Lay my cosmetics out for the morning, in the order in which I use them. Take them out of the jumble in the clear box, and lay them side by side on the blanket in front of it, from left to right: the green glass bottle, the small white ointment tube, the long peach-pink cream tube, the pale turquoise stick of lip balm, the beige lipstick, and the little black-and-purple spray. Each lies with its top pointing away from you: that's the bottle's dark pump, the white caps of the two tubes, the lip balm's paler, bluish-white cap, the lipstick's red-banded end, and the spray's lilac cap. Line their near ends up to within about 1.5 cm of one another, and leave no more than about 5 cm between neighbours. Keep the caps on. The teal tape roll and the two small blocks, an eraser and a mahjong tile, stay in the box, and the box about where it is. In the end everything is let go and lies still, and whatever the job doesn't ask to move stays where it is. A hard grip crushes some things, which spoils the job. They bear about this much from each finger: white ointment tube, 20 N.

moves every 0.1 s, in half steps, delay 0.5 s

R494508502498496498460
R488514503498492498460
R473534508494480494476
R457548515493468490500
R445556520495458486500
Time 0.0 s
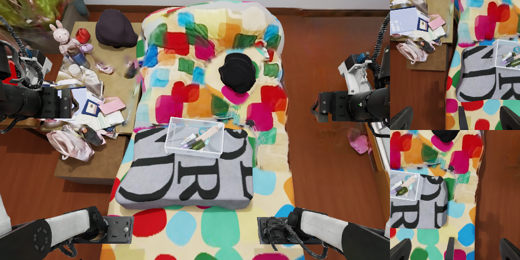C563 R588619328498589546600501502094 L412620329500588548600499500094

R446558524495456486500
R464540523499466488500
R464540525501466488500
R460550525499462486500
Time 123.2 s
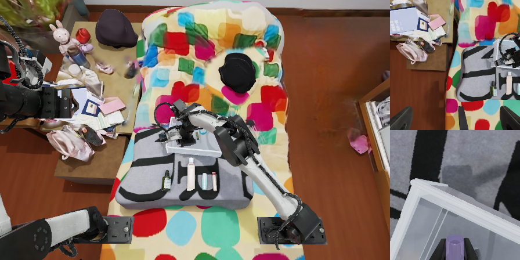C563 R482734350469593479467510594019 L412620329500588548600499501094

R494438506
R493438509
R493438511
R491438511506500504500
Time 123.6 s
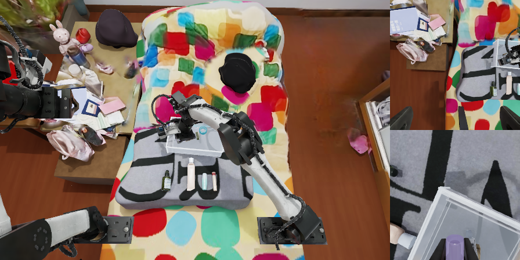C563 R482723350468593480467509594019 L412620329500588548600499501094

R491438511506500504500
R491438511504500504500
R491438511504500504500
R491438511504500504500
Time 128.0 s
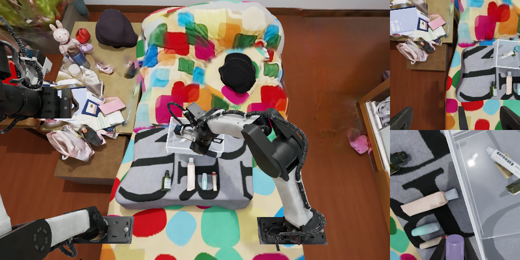C563 R504710335482598497541510591019 L412620329500588548600499501094

R542512499520558503500
R542514497522560504500
R540516499522558504500
R540516499525558506500
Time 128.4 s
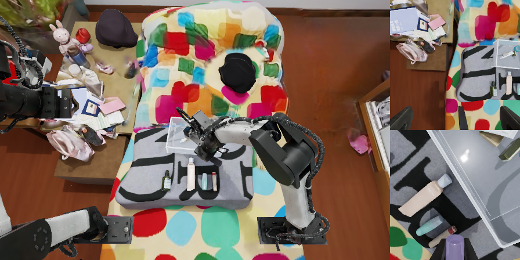C563 R511711330487599505563505577019 L412620329500588548600499501094

R538518501525556506500
R536520503525554508500
R533522506525550508500
R533524506525548508500
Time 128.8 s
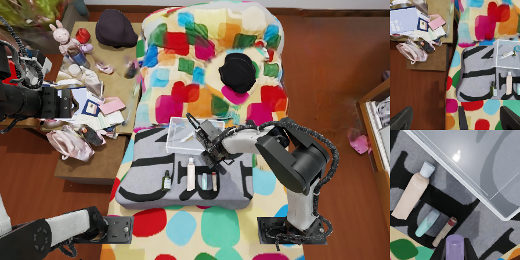C563 R518713326491599512582500558018 L412620329500588548600499501094

R529528508525544510500
R529532508525542510500
R525540508523538508500
R527550506521534506500
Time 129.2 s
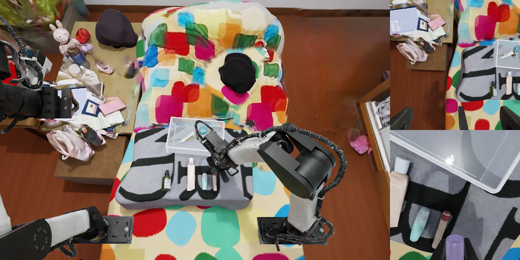C563 R525716322495598519594498535018 L412620329500588548600499501094

R523546506516524503500
R524548504512518501500
R519544507512514501500
R518544505512512499500
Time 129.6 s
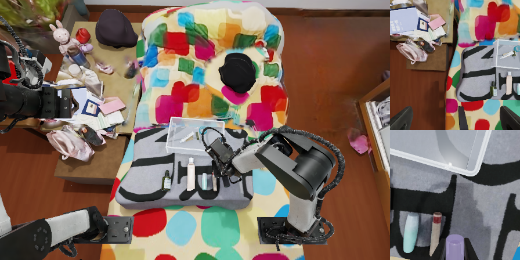C563 R529720320497596526599499516018 L412620329500588548600499501094

R522544500510510497500
R520538501510506497500
R520534501508506497500
R520528501508504495500
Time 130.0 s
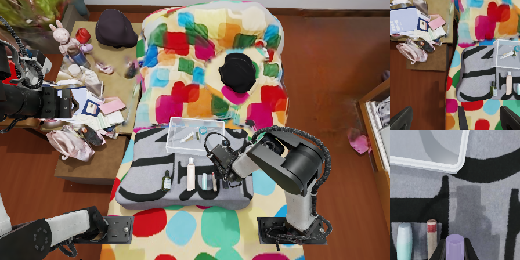C563 R531725320497595530600502505018 L412620329500588548600499501094

R522528498508504495500
R522530498506504494500
R522528498506504494500
R522526498506502494500
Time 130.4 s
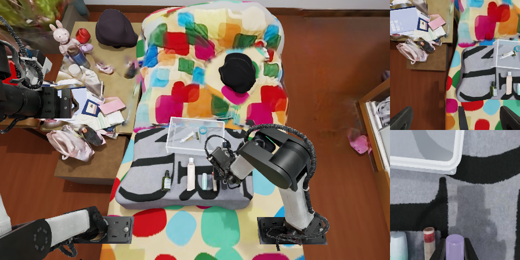C563 R531730320497595532600503502018 L412620329500588548600499501094

R518520501508502495500
R516520503508502495500
R518520501508502495500
R520520501506502494500
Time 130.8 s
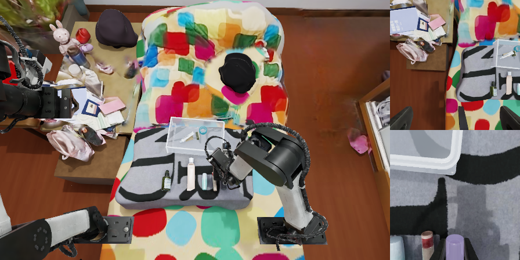C563 R531732320497595532600503501018 L412620329500588548600499501094

R518518501506502496500
R518516501506502494500
R518516501506502494500
R518516501506502494500
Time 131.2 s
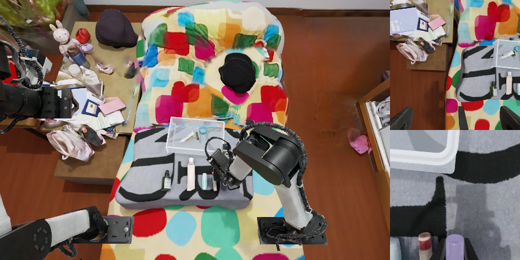C563 R531733320497594533600503501018 L412620329500588548600499501094

R518516501506502494500
R518516501506502494500
R516512499506502496500
R512506501
R508502499
R508502497
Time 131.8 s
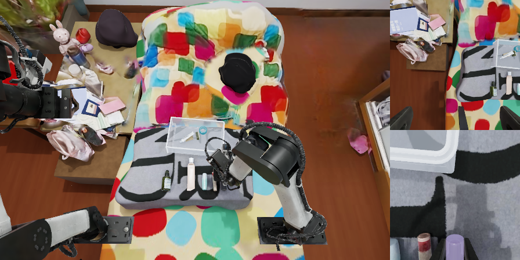C563 R531734320497594533600503501018 L412620329500588548600499501094

R510504495
R510504493
R510504493
R511504491
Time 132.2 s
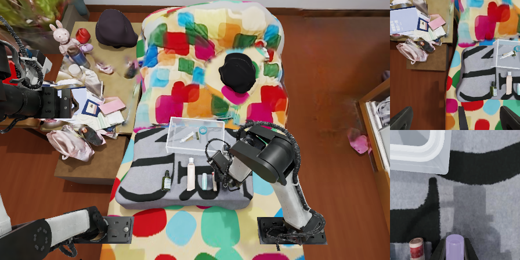C563 R532735320499594535600501500018 L412620329500588548600499501094

R509504491
R509504491
R510504493
R510504493
R510504493
R510504493
R510504493
R510504493
R510504493
R508504495
R504502498
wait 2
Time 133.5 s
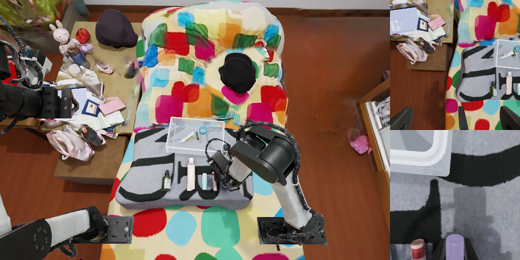C563 R532735320499593536600501500018 L412620329500588548600499501094

R502500500500500500514
R502500500500500500505
hold
R500500500500500500495
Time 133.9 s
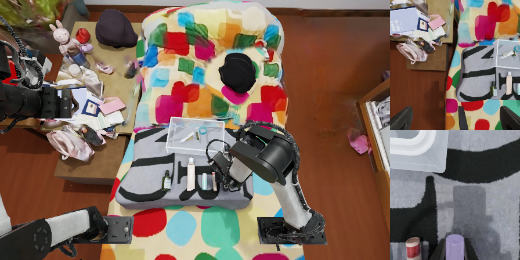C563 R533736320499594535600501500018 L412620329500588548600499501094

hold
hold
hold
R502500500500500500518
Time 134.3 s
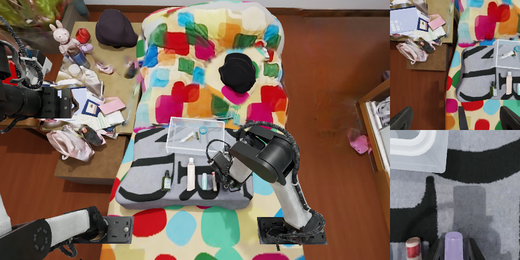C563 R533736320499593535600501500026 L412620329500588548600499501094

R502500500500500500518
R502500500500500500510
hold
hold
hold
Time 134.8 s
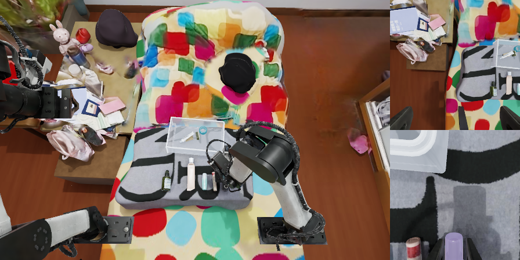C563 R533736320499593536600501500027 L412620329500588548600499501094

R500482502
R500466500
R498424502498496498500
R493384509498494500500
R481380519496478496500
R479402518489462489500
R479442516483450481500
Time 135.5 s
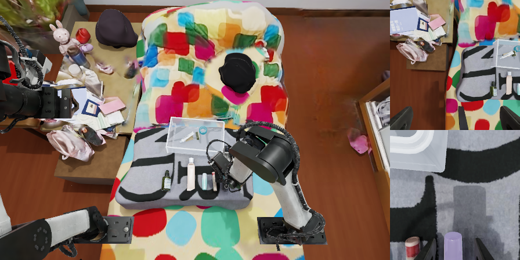C563 R533735319499594535600501500041 L412620329500588548600499501094

R475460514481444481500
R469464514481440485500
R463466519481438487500
R461470521483436491500
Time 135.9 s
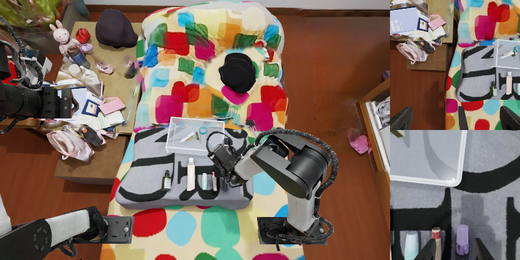C563 R530720323495592539600503504041 L412620329500588548600499501094

R461476521481436491500
R465488515481434491500
R465494513481434489500
R463494513481434493500
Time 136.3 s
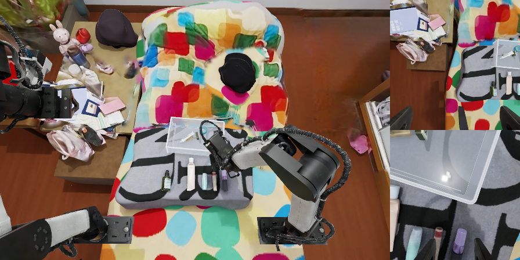C563 R526714328496594534596495526041 L412620329500588548600499501094

R459492515482434495500
R459492517484434497500
R459492515484434497500
R461494515484434499500
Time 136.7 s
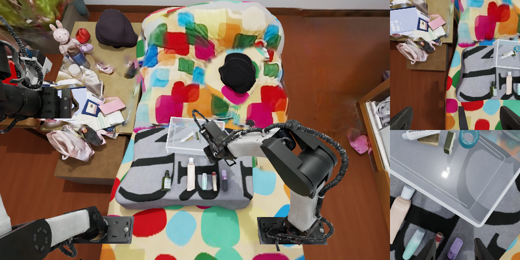C563 R520711334492595530585491551041 L412620329500588548600499501094

R461496515484434499500
R461496515486436501500
R461496513486436503500
R461496511486434503500
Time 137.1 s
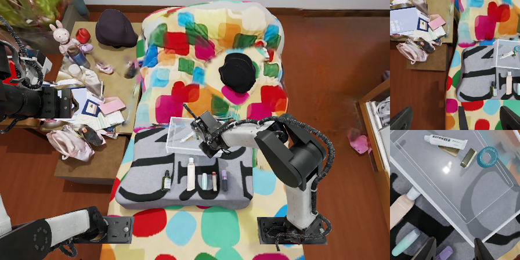C563 R515710340489597524567490573041 L412620329500588548600499501094

R461496513486434505500
R461498513486434505500
R461500511486434507500
R461502509486434507500
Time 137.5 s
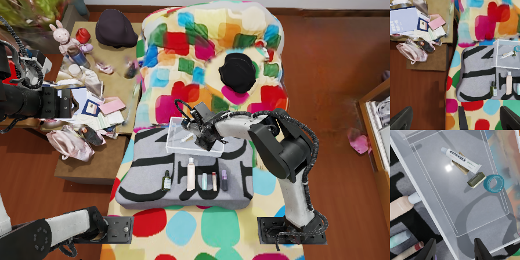C563 R509710346486597518544490589041 L412620329500588548600499501094

R463502509487434509500
R464504507487436509500
R466504507487438511500
R475502494487452509500
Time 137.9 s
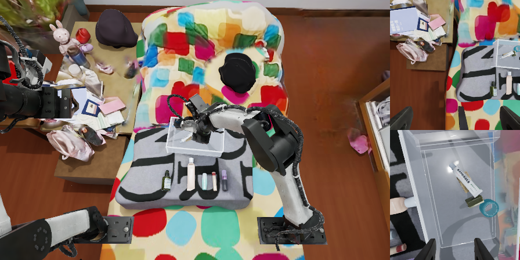C563 R503711351482598513518490598041 L412620329500588548600499501094

R479504490487456509500
R481504487487460509500
R479502492487466509500
R483504489487470509500
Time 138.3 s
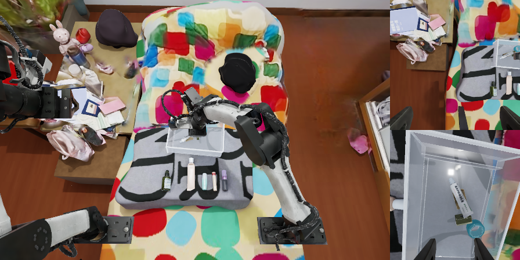C563 R497712357479597508490490599041 L412620329500588548600499501094

R489504485487474509500
R489504487487476509500
R491502485485482509500
R491504487487484509500
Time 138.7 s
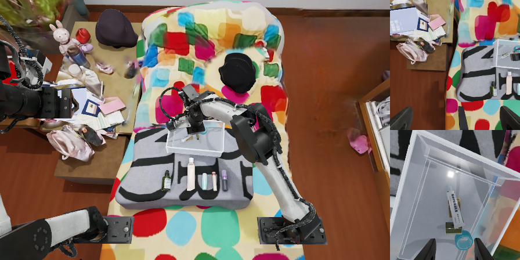C563 R494714360477597504472489595041 L412620329500588548600499501094

R493506482485486509500
R493504482487488509500
R493500482487490509500
R495496482487492509500
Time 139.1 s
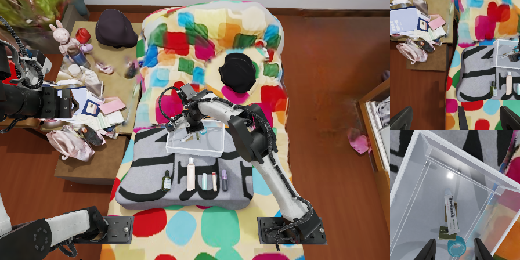C563 R492716361476597502462489592041 L412620329500588548600499501094

R493494484487494509500
R495494484487494509500
R495494484487496509500
R495492482487494509500
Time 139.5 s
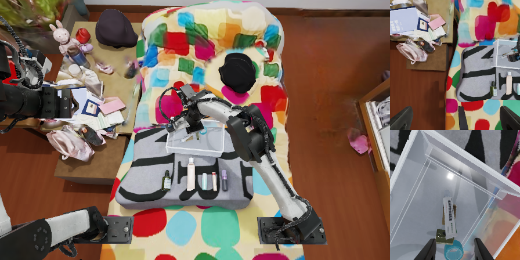C563 R492718362475597500458489590041 L412620329500588548600499501094

R495492482487496509500
R495492482487496509500
R495494482486496507500
R495492482486496507500
R495492482486496507500
R495492482487496509500
R495492482487496509500
R495492482486496507500
R495492482486496507500
R495492482487496509500
R495492484487496509500
R495494482486496507500
R495492482486496507500
R495492484487496509500
R495492484487496509500
R495492484487496509500
R493492484487496509500
R493492482487496509500
R495494484488496507500
R495496484488496505500
R495496484490496505500
R495496484490496507500
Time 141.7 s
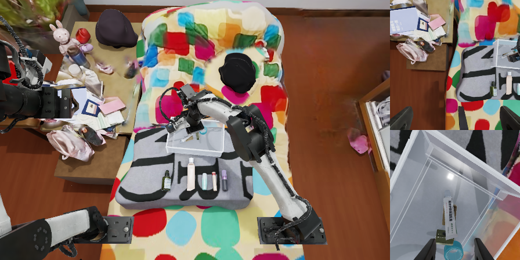C563 R492718362475597500458490590041 L412620329500588548600499501094

R495496484490496507500
R495496484490496507500
R495504484490494507496
R495510484490494507495
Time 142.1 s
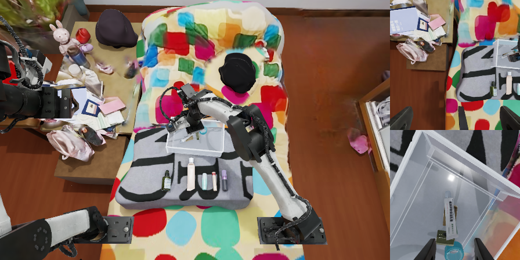C563 R492718361474597499458490590041 L412620329500588548600499501094

R495528484490494507500
R493546484490494507500
R493556488490494507500
R489554493493494509500
R486532497495496510500
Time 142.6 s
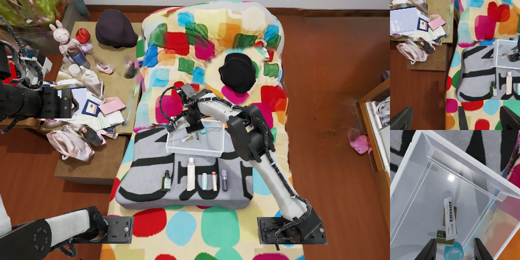C563 R492718362474597498458490590038 L412620329500588548600499501094

R480518503499496512500
R479508510501496514500
R479508508499496512500
R482514503497496510500
